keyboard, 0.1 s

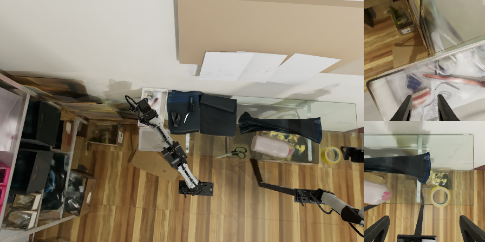R 842 1182 85, 1 88 47, 100 1 -5, 94. L -228 1434 305, -29 94 19, 42 -6 91, 34. Camera 1499, 0 98 19, 100 0 0

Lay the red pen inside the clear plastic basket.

L> d1 w3 e4 j1 x1
